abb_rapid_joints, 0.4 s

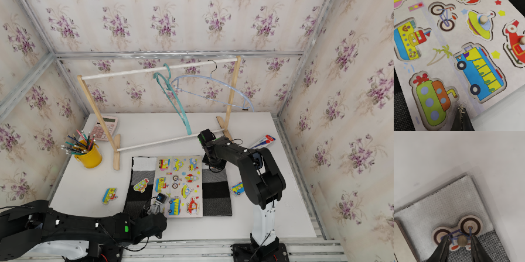R joints 26 112 74 -40 14 48, 377 -166 32, 31 -13 -94, -40 -92 0, 28. L joints -77 74 23 -9 -29 -40, 141 71 28, 58 -30 -75, -47 -88 -1, 0. Camera -134 -65 875, 65 -1 -76, -1 -100 1
T_ROB_R: MoveAbsJ [26.1,112.2,73.9,-39.6,14.3,48.3], vmax, fine, tool0;
T_ROB_R: g_MoveTo 27.6;
T_ROB_L: MoveAbsJ [-76.9,74.4,23.2,-8.6,-29.4,-40.0], vmax, fine, tool0;
T_ROB_L: g_MoveTo 0.0;

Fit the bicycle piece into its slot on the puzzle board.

T_ROB_R: MoveAbsJ [26.2,113.5,73.8,-39.6,14.6,48.3], vmax, fine, tool0;
T_ROB_R: g_MoveTo 21.1;
T_ROB_L: MoveAbsJ [-77.3,76.7,21.8,-5.5,-29.6,-40.4], vmax, fine, tool0;
